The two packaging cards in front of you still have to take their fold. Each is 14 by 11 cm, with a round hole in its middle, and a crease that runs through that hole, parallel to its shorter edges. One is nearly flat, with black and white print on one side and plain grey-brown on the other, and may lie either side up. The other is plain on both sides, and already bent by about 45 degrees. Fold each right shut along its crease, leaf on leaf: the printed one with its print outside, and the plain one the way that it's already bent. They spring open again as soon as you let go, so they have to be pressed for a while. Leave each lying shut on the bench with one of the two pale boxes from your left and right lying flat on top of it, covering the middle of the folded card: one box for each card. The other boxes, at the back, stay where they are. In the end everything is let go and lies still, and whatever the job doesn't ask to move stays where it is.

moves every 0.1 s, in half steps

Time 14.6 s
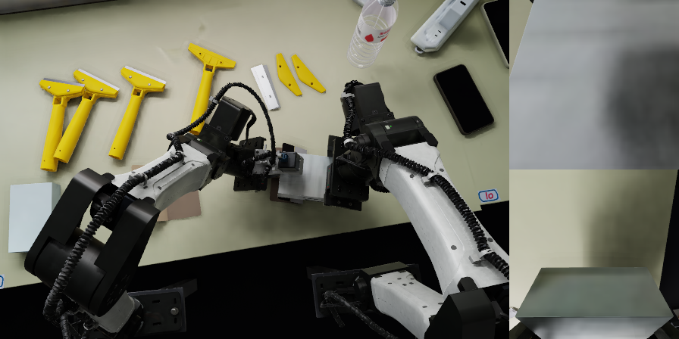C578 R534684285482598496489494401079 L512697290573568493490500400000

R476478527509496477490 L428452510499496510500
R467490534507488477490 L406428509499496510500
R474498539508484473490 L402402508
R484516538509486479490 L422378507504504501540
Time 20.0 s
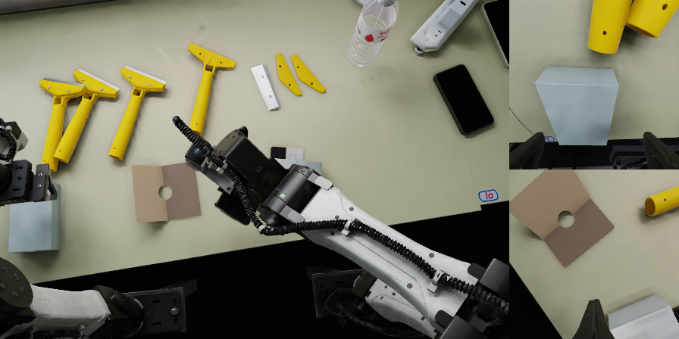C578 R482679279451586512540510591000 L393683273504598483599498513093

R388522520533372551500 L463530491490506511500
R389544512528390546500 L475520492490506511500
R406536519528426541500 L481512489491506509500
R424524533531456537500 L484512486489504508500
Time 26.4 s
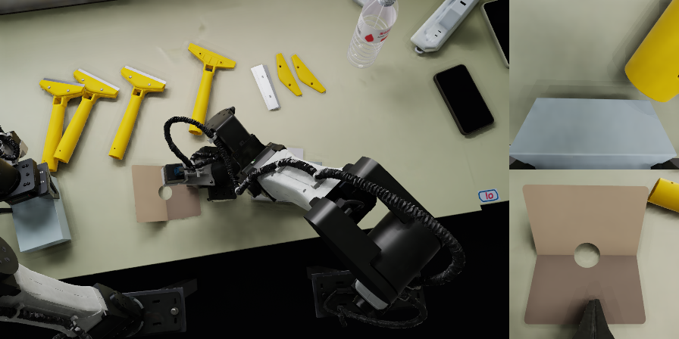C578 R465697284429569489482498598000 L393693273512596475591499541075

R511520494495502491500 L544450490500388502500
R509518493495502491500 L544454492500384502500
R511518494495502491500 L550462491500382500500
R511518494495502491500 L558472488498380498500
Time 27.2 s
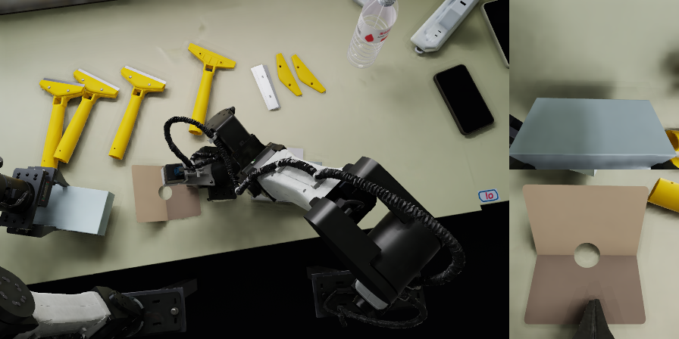C578 R465697284428569489482498598000 L407689270528596495506504600075

R511518494495502491500 L554502520507430505500
R511518494495502491500 L537500522507456505500
R511518494495502491500 L521492521510474503500
R511520494495502491500 L501488520510486503500
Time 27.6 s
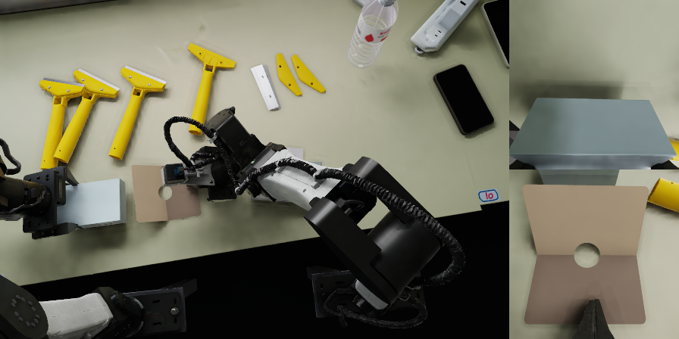C578 R465697284428569489482498598000 L413691271528596500484505599075

R509518491495502491500 L498486514510492503500
R509518493495502491500 L501486510508496503500
R511518494495502491500 L501486508508498503500
R511518494495502491500 L501488506508500503500
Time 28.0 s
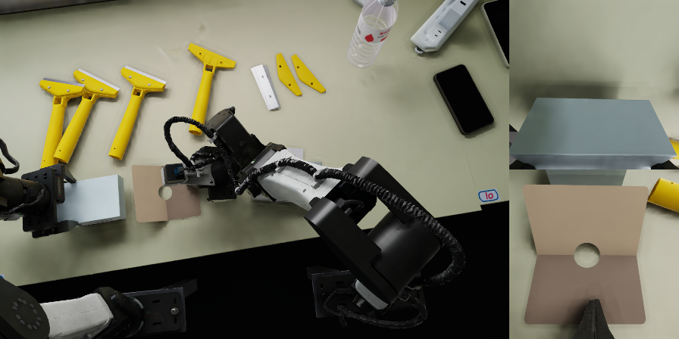C578 R465697284428569489482498598000 L412690272527596503481502598075

R511518494495502491500 L501492504
R511518494495502491500
R511520494495502491500
R511518494495502491500
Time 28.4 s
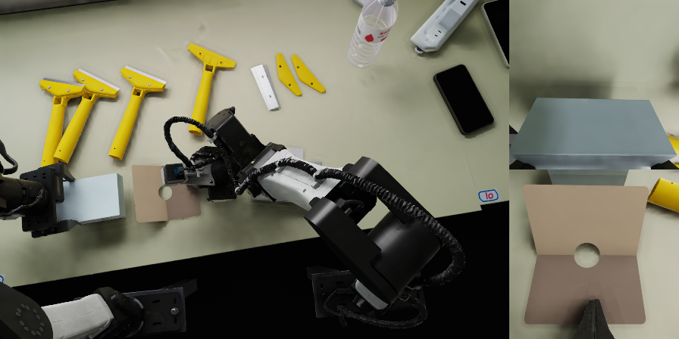C578 R465697284428569489482498598000 L413689273526596505481500598075

R511518494495502491500
R511520494495502491500
R511520494495502491500 L524498503
R509518493495502491500 L548494505
R509518493495502491500 L562482507
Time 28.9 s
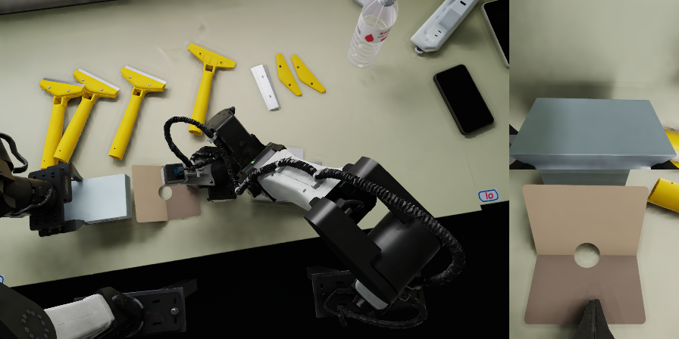C578 R465697284428569489482498598000 L417689273526596504484500599075

R511518494495502491500 L561472509
R511520494495502491500 L559468511498492500500
R511520494495502491500 L566470506494490497500
R511520494495502491500 L573476500493490495500
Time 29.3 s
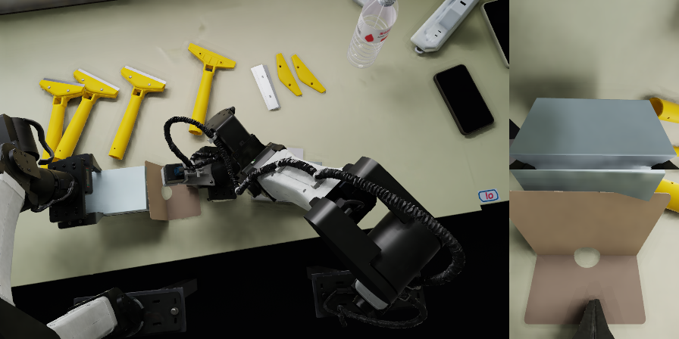C578 R465697284428569489482498598000 L427684277524597507486496599076

R511518494495502491500 L575480499493490495500
R511518494495502491500 L573488498493490495500
R511520494495502491500 L571494498490488497500
R511520494495502491500 L559500498490488497500
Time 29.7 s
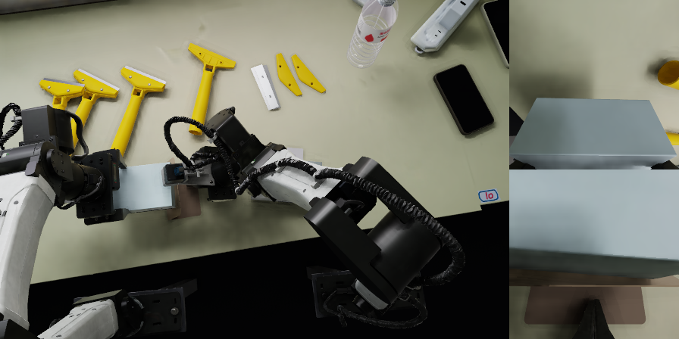C578 R465697284428569489482498598000 L440682278525597505487498599076

R511520494495502491500 L546500501494488497500
R509520491495502491500 L526500502496488497500
R509520491495502491500 L516498504498490500500
R516504490495502491500 L509496507499492504500
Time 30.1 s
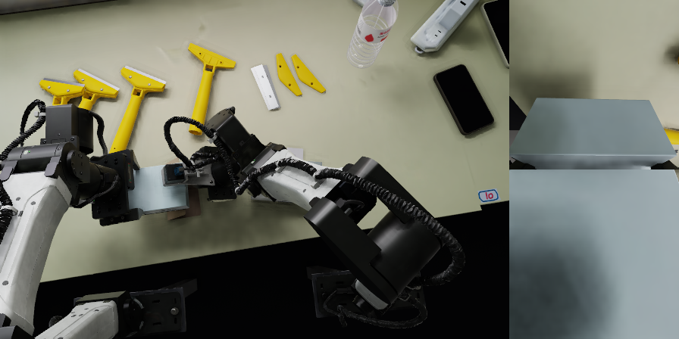C578 R465697284428569489482498598000 L445683278526596503484501599075

R522490489495502491500 L511494510501494508500
R547470495495502491500 L514494512500496516500
R571452496495500491500 L516492514499496524500
R591428501495500493500 L523500520498496528500
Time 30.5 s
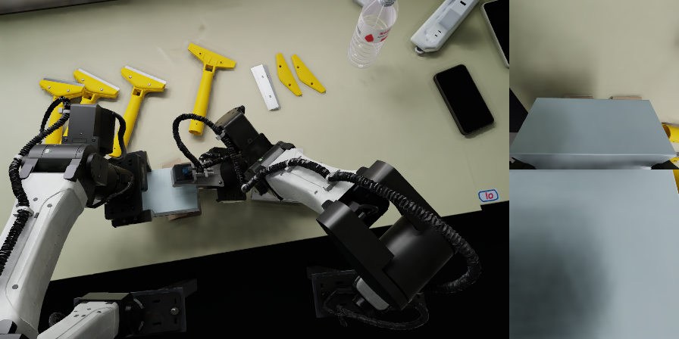C578 R470697283432572487483501599000 L450683277524597501485503599076

R589404511 L521506525500492528500
R567380510503496508540 L514524528503490523500
R548370503503492510540 L508540531504488515500
R520382499505490511540 L502552531506488501500
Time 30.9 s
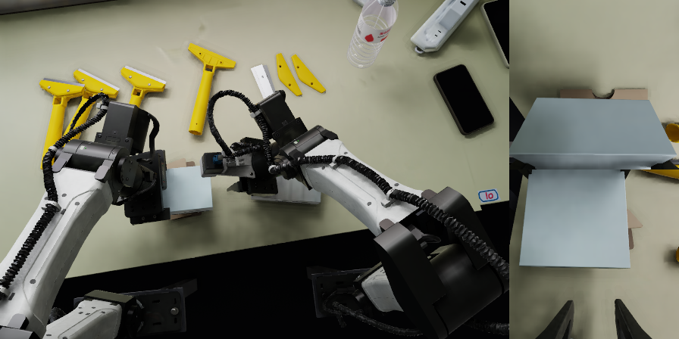C578 R486687285435575487486505599043 L456685278517599501485502599075

R502394502504492513540 L499564522506490489500
R492418499504494513540 L495562518507492483500
R490434501504496513526 L495552520507494477500
R485436506508496515511 L497532524509498483500
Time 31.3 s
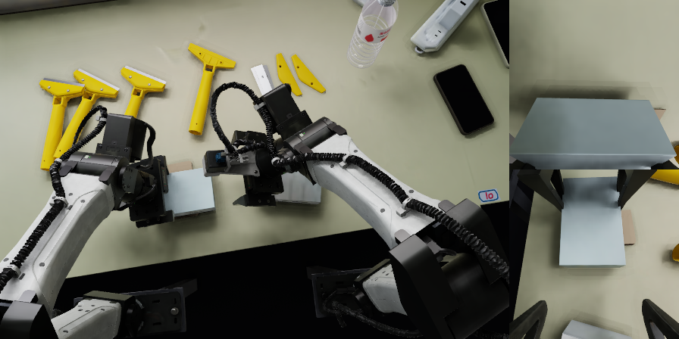C578 R488683284437576484484507598092 L456694278525597502481503598075

R482434512510498518500 L499518524507502491500
R480434515512498518500 L499510520507502495500
R480434515512498518500 L496510514
R482442516510498516500 L495510509
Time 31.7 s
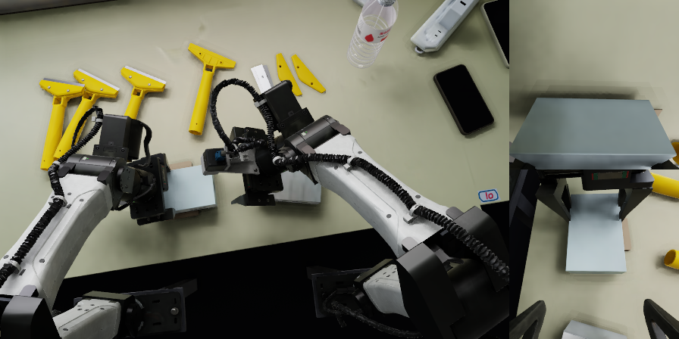C578 R486678285434574486483503598093 L456694279528596505482500598076

R489462508506498511500 L493508509
R496486501 L493508507
L495504505
L495504503
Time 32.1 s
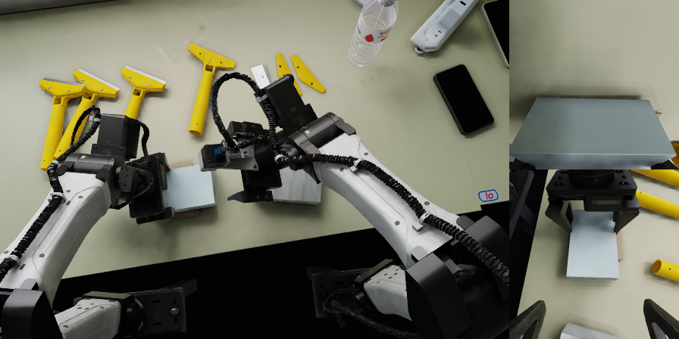C578 R485675285431571487482501598093 L456695280529596505482500598075

L495504503
L495504503
L496502501
L496502501
L496502501
hold
L498500502500500502520
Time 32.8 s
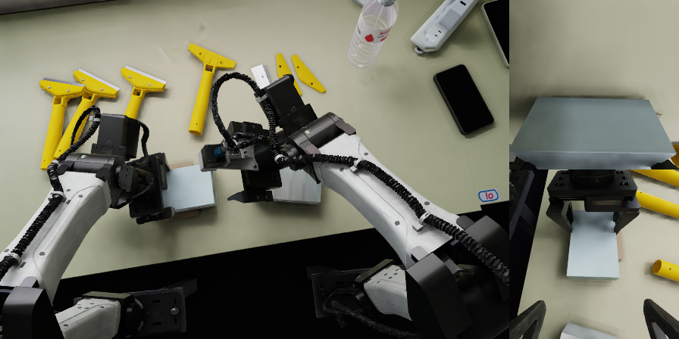C578 R485675285431571487482501598093 L456695280529596505482501598078

L498498502500500502520
L498494502500500502512
L498488500
L500474498
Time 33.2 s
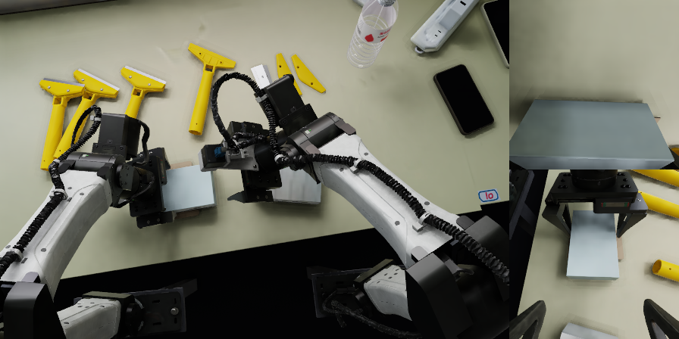C578 R485675285431571487482501598093 L456696280528596505482501598093

L500460498
L501438496
L499418494
L500404488
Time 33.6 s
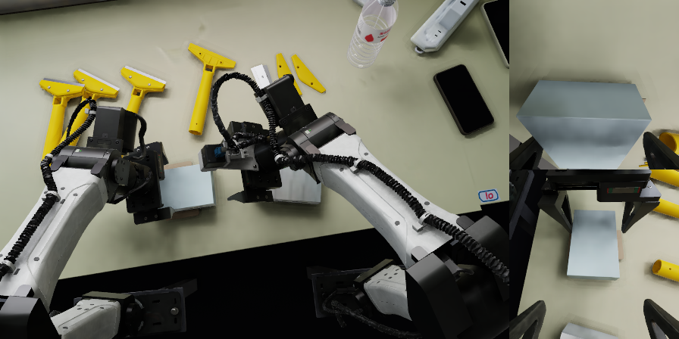C578 R485675285431571487482501598093 L456689282528596506482499598093

L500396486
L499412480
L498430471492500501500
L499458467490500501500
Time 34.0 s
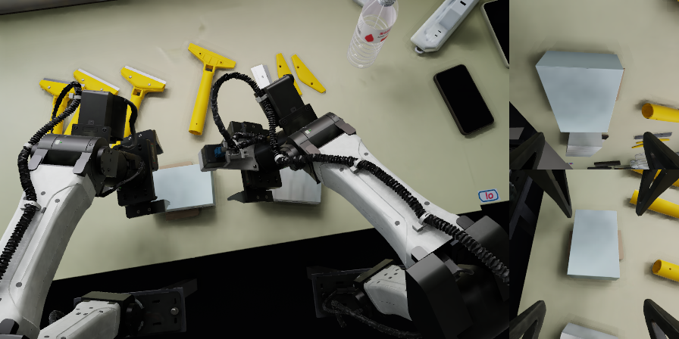C578 R485675285431571487482501598093 L456678284528596508482497598093

L498472469492500501500
L499478476
L499478480
L500478484
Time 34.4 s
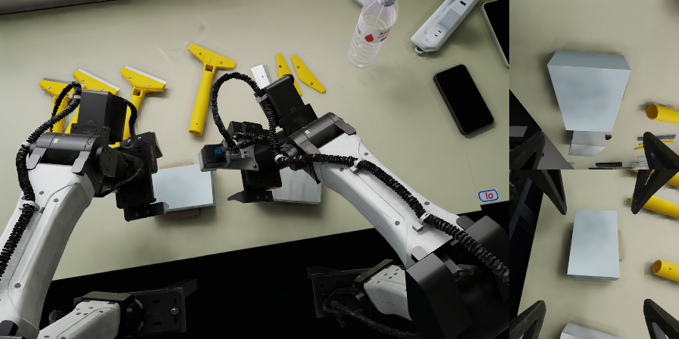C578 R485675285431571487482501598093 L456678282528596505482500598093

L500478484
L500480488
L501486492
L501496494
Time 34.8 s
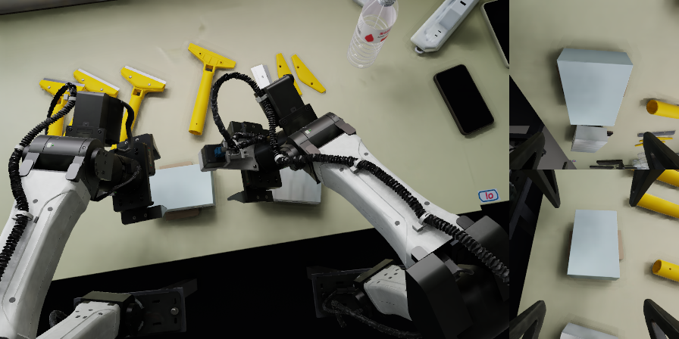C578 R485675285431571487482501598093 L456675281528596505482500598093

hold
hold
hold
hold
